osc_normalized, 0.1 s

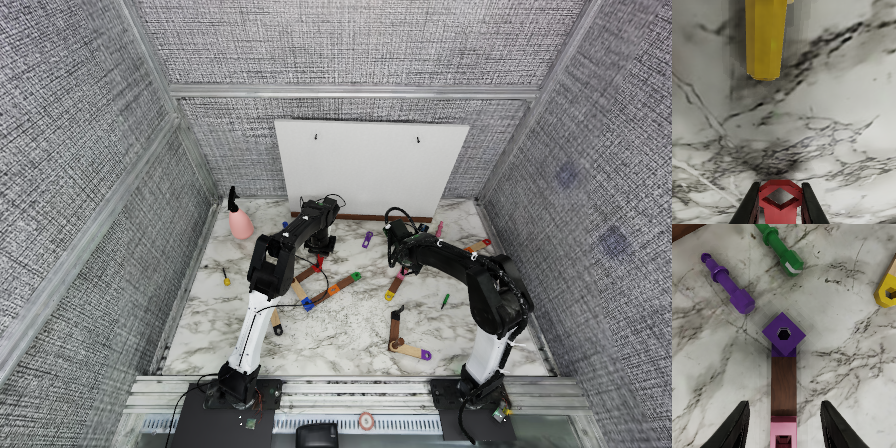R 397 -199 64, 44 -29 -85, -55 -83 0, 50. L 437 111 25, 1 0 -100, -20 -98 0, 28. Camera -124 59 886, 64 0 -77, 0 -100 0

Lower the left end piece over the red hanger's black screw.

[0.000, 0.000, 0.000, 0.000, 0.000, 0.000, -0.08, 0.000, 0.000, -0.003, 0.000, 0.000, 0.000, 0.47]
